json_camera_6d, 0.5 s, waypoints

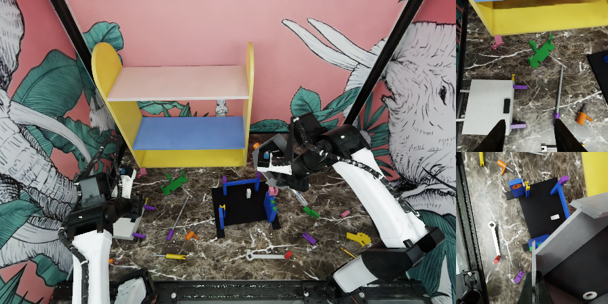R 153 91 671, -38 49 78, 16 -80 58, 3. L -298 154 730, 6 0 100, 100 7 -6, 49. Camera 878, 0 -64 -77
{"right": {"position": [0.153, 0.091, 0.671], "rotation": [-0.909, -0.350, -0.226, 0.162, -0.797, 0.582], "gripper": 0.003}, "left": {"position": [-0.298, 0.154, 0.730], "rotation": [0.073, -0.997, -0.002, 0.995, 0.073, -0.061], "gripper": 0.049}}

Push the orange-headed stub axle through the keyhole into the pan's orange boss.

{"right": {"position": [0.148, 0.106, 0.685], "rotation": [-0.936, 0.098, -0.339, -0.255, -0.852, 0.457], "gripper": 0.000}, "left": {"position": [-0.298, 0.154, 0.730], "rotation": [0.074, -0.997, -0.002, 0.995, 0.074, -0.061], "gripper": 0.049}}
